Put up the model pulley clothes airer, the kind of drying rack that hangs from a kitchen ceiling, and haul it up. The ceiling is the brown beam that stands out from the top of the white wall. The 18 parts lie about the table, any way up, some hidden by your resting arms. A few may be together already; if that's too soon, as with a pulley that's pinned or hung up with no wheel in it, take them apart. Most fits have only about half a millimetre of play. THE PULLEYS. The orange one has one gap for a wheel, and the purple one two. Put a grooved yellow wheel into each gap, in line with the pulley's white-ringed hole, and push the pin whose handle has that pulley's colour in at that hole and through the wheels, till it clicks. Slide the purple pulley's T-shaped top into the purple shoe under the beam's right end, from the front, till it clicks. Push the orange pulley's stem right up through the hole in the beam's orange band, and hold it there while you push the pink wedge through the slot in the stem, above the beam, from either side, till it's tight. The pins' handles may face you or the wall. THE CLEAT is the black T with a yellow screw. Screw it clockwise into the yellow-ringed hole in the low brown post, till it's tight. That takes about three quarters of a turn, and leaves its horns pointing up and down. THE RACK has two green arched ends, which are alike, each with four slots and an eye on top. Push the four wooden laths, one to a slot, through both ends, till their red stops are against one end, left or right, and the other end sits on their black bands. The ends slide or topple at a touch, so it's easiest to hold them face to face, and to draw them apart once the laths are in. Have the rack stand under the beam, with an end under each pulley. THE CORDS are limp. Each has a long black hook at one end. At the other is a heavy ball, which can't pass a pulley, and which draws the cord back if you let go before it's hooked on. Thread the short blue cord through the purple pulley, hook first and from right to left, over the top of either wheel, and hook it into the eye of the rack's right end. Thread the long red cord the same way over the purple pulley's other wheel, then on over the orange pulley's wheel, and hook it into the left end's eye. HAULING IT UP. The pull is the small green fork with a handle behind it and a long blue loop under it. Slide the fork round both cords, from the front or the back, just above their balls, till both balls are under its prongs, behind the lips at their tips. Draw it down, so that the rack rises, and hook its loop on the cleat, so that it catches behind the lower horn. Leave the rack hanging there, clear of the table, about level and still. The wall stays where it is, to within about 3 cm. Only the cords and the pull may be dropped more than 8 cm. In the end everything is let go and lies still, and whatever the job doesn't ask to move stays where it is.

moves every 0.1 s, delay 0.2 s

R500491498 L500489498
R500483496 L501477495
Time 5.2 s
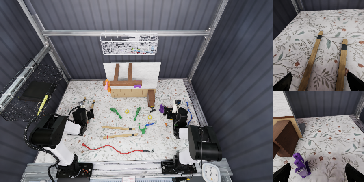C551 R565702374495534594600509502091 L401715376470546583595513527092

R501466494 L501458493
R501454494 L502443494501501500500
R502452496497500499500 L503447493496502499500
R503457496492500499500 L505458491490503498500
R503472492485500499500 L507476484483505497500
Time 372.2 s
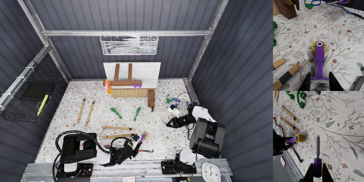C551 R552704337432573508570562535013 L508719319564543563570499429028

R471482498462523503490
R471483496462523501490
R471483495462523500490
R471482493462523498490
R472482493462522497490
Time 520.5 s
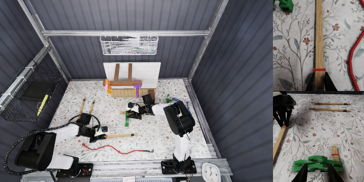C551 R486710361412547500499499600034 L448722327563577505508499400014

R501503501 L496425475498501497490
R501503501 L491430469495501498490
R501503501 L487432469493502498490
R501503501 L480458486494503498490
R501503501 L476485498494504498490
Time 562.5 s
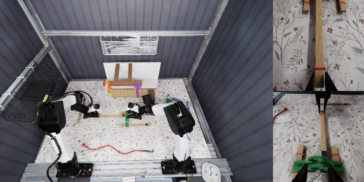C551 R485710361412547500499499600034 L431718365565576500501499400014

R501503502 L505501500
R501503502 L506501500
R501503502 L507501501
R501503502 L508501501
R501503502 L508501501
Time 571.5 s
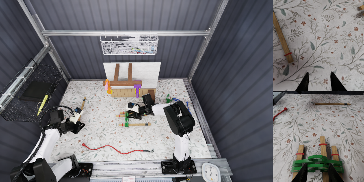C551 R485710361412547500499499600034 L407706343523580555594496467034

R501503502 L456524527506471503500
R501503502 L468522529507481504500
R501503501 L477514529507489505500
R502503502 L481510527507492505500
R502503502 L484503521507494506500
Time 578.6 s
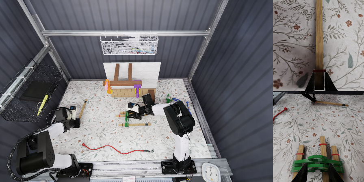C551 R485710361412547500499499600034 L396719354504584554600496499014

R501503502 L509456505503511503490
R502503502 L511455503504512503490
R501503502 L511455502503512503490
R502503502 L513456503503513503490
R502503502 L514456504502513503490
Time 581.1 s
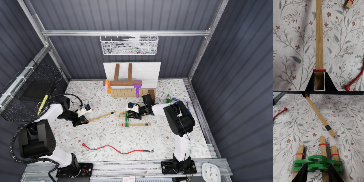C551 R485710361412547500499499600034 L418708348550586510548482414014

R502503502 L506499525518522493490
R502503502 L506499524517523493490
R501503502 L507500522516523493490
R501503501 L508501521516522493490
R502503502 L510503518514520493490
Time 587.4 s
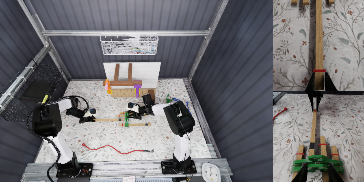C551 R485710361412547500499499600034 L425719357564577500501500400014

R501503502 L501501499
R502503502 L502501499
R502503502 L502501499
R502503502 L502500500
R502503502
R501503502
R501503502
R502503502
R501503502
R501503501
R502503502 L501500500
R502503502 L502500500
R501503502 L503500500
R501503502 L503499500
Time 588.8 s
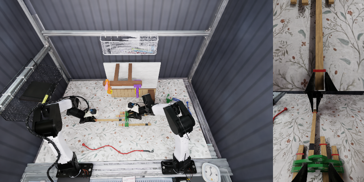C551 R485710361412547500499499600034 L426720356564577500500499400014

R502503502 L502499501
R501503502 L502499501
R501503502 L502499501
R502503502 L503498501
R501503502 L503499500
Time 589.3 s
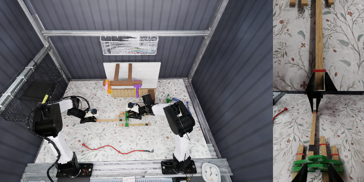C551 R485710361412547500499499600034 L427720356564577499500499400014

R501503502 L503499500
R502503502 L502499500
R502503502 L502499501
R501503502
R501503501
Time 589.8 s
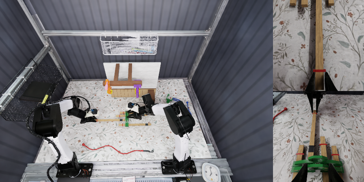C551 R485710361412547500499499600034 L428720356563577500501499400014

R502503502
R502503502
R502503502
R502503502
R502503502
R502503502
R502503502
R501503501
R501503502
R502503502
R502503502
R502503502
R502503502
R501503502
R501503502
R502503502 L500500501
R502503502
R502503502
R502503502
R502503502
R501503502
R501503502
R502503502
R502503502
R502503502
R501503502
R502503502
R502503502
R501503502
R501503502 L501498501500500501509
R501503502 L502497501
R502503502 L504497501
R502503502 L504497501
R502503502 L505497501
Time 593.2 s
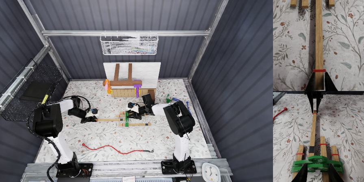C551 R485710361412547500499499600034 L429720357564577500500499400014

R501503502 L505497501
R501503502 L506497501
R502503502 L507497501
R501503502 L508497501
R501503502 L509498500
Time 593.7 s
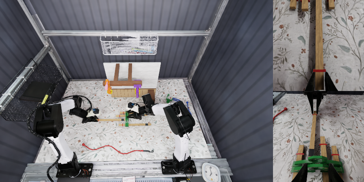C551 R485710361412547500499499600034 L431720357563577499500498400014

R502503502 L506498500
R502503502 L506499499
R501503502 L507499498
R501503502 L508499499
R501503502 L506499499
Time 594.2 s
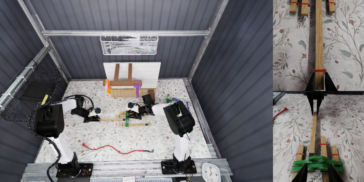C551 R485710361412547500499499600034 L434719357563577499500498400014

R502503502 L506499499
R502503502 L507500498
R501503502 L509499499
R502503502 L507499499
R502503502 L506499499
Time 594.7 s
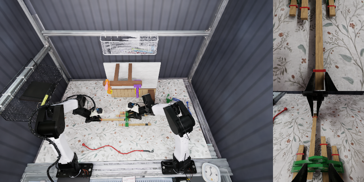C551 R485710361412547500499499600034 L437719357563578499500498400014

R502503502 L506499499
R501503502 L508499499
R501503502 L507499499
R502503502 L507499499
R501503502 L507500499
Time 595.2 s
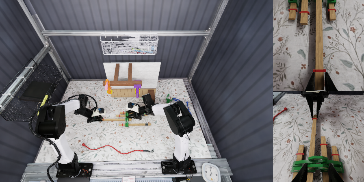C551 R485710361412547500499499600034 L440719357563578499500498400014

R502503502 L508500499
R502503502 L506499499
R502503502 L506499500
R502503502 L506499500
R501503502 L508500499
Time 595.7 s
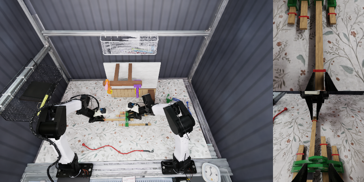C551 R485710361412547500499499600034 L442719357563578498500498400014

R502503502 L506500499
R502503502 L506499500
R501503502 L506499500
R502503502 L508499500
R502503502 L506499500
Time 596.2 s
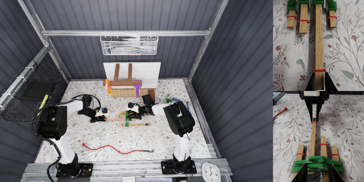C551 R485710361412547500499499600034 L445719357563577498500498400014

R501503502 L506500500
R501503502 L506500500
R502503502 L507499500502500501500
R502503502 L505499500
R502503502 L505499500
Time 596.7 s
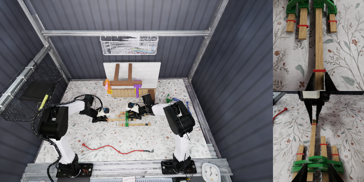C551 R485710361412547500499499600034 L448719357563577498500497400014

R501503502 L506499500
R501503502 L508500500
R501503502 L506500500
R502503502 L505500500
R502503502 L506500500
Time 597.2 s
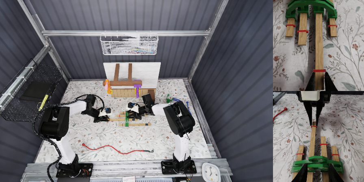C551 R485710361412547500499499600034 L451719357564577498500498400014

R502503502 L507500500
R501503502 L505500500
R501503502 L505500500
R502503501 L505500500
R502503502 L507500501503500501500
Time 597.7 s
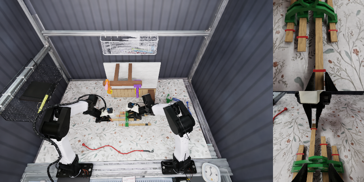C551 R485710361412547500499499600034 L454719357564577498500497400014

R501503502 L504500501
R502503502 L505500501
R502503502 L506500500
R502503502 L508500501
R502503502 L505500501
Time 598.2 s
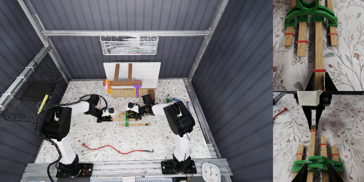C551 R485710361412547500499499600034 L456719357564577498500498400014

R501503502 L505500501
R502503502 L506500501
R502503502 L508501501
R502503502 L506501501
R501503501 L506501501
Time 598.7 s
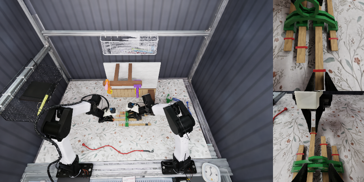C551 R485710361412547500499499600034 L459719357564577498500498400014

R501503502 L506501501
R502503502 L507501501
R502503502 L506501501
R502503502 L506501501
R502503502 L507501501
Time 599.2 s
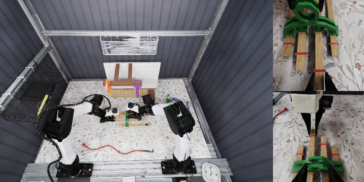C551 R485710361412547500499499600034 L462719357564577498500498400014

R502503502 L508501501
R502503502 L506501502
R502503502 L507501502
R501503502 L508501502
R502503502 L510501502
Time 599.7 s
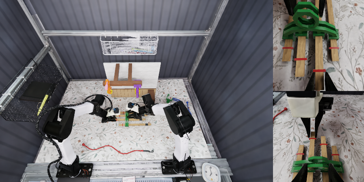C551 R485710361412547500499499600034 L464719357564577499500498400014

R502503502 L508501502
R501503502 L508501502
R502503502 L509501502
R502503502 L511501502502501500500
R502503502 L509501502
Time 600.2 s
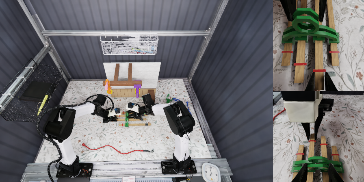C551 R485710361412547500499499600034 L467719357564577499501498400014

R501503502 L510501502
R502503502 L512501502
R502503502 L514501503
R502503502 L512501503
R501503502 L513502503
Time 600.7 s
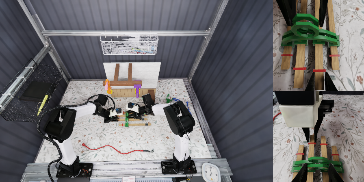C551 R485710361412547500499499600034 L469719357563577500501498400014

R502503502 L514502503
R502503502 L516502503
R502503502 L513502503
R502503502 L512502503
R502503502 L511502503502502499500
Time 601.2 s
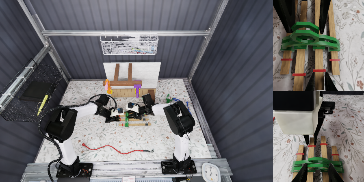C551 R485710361412547500499499600034 L471719357563578500502498400014

R501503502 L510502503502502499500
R501503502 L510502503502502499500
R502503502 L510502503502502499500
R502503502 L509502503502502499500
R502503502 L506502502
R502503502
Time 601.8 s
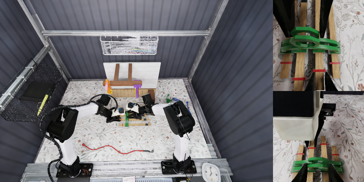C551 R485710361412547499499499600034 L473719357563578499501499400014

R502503502 L497501501
R502503502 L497501501
R501503502 L497501501
R502503502 L497501501
R502503502 L497501501
R502503502 L497501500
R501503502
R501503502
R501503502
R502503502
R502503502
R502503502
R501503502
R502503502
R502503502
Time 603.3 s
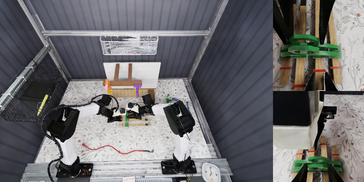C551 R485710361412547499499499600034 L474719357564577499499499400014

R501501501500501499490 L499500500500500500514
R500500500500500500490 L499500500500500500512
R500500500500500500514 L499500500500500501506
R500500501500500500511 L499499500
R500500501500500500510 L496496500
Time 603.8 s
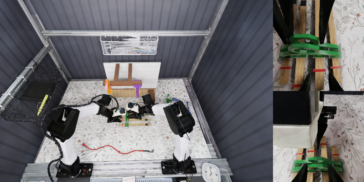C551 R485710361412547499499499600034 L474719357564577499500499400026

R498491504503500503500 L493493501
R498491504502500500500 L488487501
R498491504502500498500 L485481501
R498491504502500496500 L481469501
R498491504502500494500 L479458502503500499500
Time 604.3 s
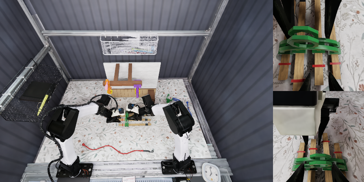C551 R486712360413549498499501600045 L471720356563578498500497400026

R498491504502501494500 L486459505504500493500
R499491504502501495500 L495467506503500487500
R500492504502501495500 L502476506502500483500
R501492504502501496500 L506480506501500482500
R500492504503501497500 L509484506502500480500
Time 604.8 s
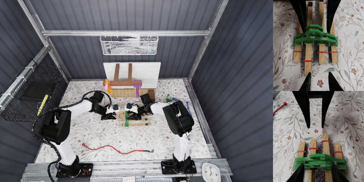C551 R485712360416554497498503600045 L465710359569572501503498400026

R500491504503501498500 L512487505502501479500
R500491504503501498500 L514490505502501478500
R499491504 L514492507501501478500
R499491503 L515494506501501478500
R499492503503500502500 L517493504501502477500
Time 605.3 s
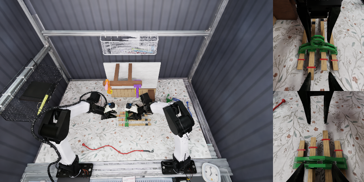C551 R486712360419558498499503600045 L467707360582557502502500400026

R498492503502500503500 L518493502501502482500
R497491503502499503500 L518492503502502486500
R497492503502499503500 L517492504502502490500
R497492503502499503500 L514493502502502493500
R498493502502499503500 L513497501500502496522
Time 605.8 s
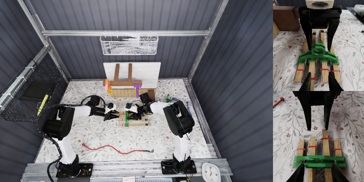C551 R486712360420559498500502600045 L471707361593538502502499400026

R498493502502499503500 L513499500500501497522
R497494502502499503500 L513501500499501498511
R497496501 L513502500
R498497501 L510502500
L507501501
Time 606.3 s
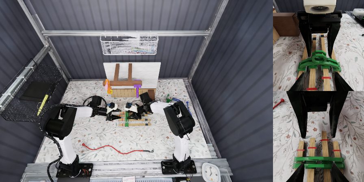C551 R486711360419558499499501600045 L475707361594535501501500400048

L505501501
L504501500
L504501500
L504501500
L503502500
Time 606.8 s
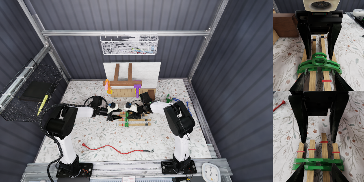C551 R485710360418557499499500600045 L476707361594534501501500400048

L502501500
hold
hold
hold
hold
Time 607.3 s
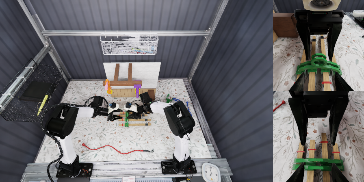C551 R485710360418557499499500600045 L477707361594534500500499400048

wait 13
R500501500499500499460
R500501500499500499460
R501502499499500499467
R500501500500500500467
R500501500500501500467
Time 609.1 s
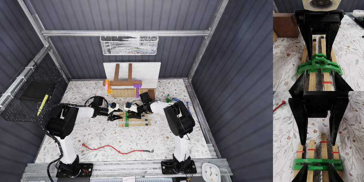C551 R485710360418557499498500600034 L477707361594534500500499400048

L504502500
L509503500500502500500
L512504500
L512506502
L510505505
L509503507
L509502507
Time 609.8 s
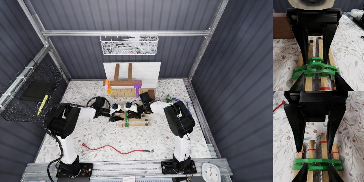C551 R485710360418557499499500600034 L480709359594534497498499400048

L508502507
L507502507
L506502507
R501501499 L504501506
R501501499 L504501506
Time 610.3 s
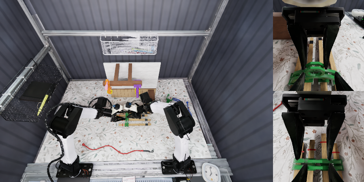C551 R485710361418557500500500600034 L483709360594534498498499400048

R501501499 L503501506501499500460
R501501498 L503501505501499500460
L504501502500500500473
R499502494 L501501507502499500494
R498502494 L500501506502499500495
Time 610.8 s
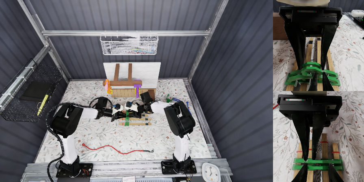C551 R486710362418557501501499600034 L484709359594534497498498400006

R499502494 L500501506502499500495
R498501494 L500501506502498501495
R498501494 L500501506
R498501494 L500500506
R498501495 L500501506
R499501495 L500501506
R499501495 L500500506
R499501495 L500501506
R499501495 L500501506
R499501495 L500501506
R500500498 L498501504501499497495
R501500500499500500490 L496501501500499492495
R501499502 L495500500500499491495
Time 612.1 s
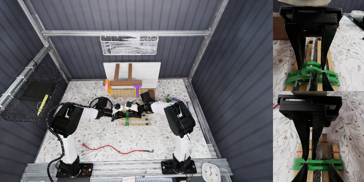C551 R486710362418557502502500600034 L484709359594533497497497400006

L495500499501499493495
R501499502 L495500500500499496495
R501499502 L495500499
R502499502 L495500499
R503499502 L493500499
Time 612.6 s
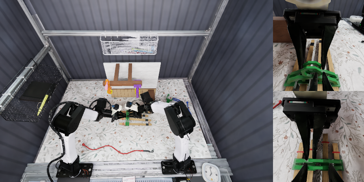C551 R486710362418557501501499600034 L484709359597526497498497400006

R504498502 L492500499
R506499502 L490500499
R507499502 L489500499
R507499502 L488500499
R508499502 L487500499
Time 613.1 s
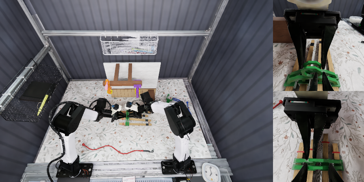C551 R486710362418557501500499600034 L484709359597525497497497400006

R508499503 L488500500
R508500503498502500490 L488501500
R508500504498503500490 L489501500
R508500504497503500490 L490501500
R508500503497503500490 L490501500
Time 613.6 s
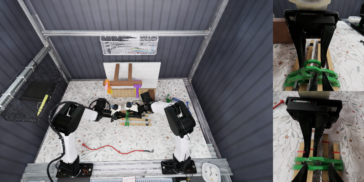C551 R486709361417556500499497600034 L483709359597525496496498400006

R506500502497502500490 L490501501
R505499502498502500490 L491500501
R502499502 L495500500
R500499502 L498499500
R499498501
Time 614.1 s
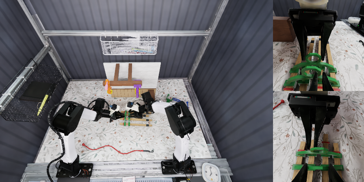C551 R488710361418557500500500600034 L480710359597524496497496400006

R499498501
R499498502
R499498502
R499498502
R499498502
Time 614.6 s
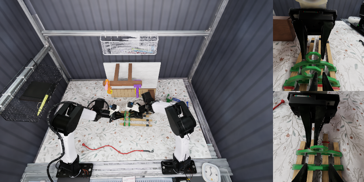C551 R488710361418557500500500600034 L480710359597525497498496400006

R499498502
R499498502
R499499502
R499499502
R499499502
R500499502
R500499502
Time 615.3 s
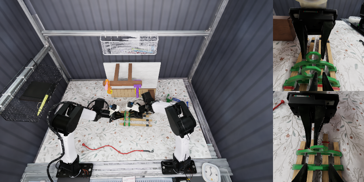C551 R488710361418557500500501600034 L480710359597525497498496400006

R499499502
R499499502
R499499502
R500499502
R500499502
R499499501 L499499500500500497495
R499499501501501500490 L498499499499501495495
L498499499500501495495
R501499501 L499500498499502496495
R502500500 L499501497499503497495
R503501499 L499502496499503497495
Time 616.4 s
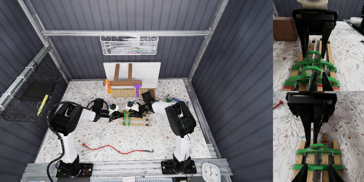C551 R488709362418557502502499600034 L479709360597524500500497400006

R503501499 L497502497499503497495
R504501499 L495502498498503497495
R506502500 L494502498498503498495
R506502500 L493503498499503498495
R506502500 L494503498499503498495
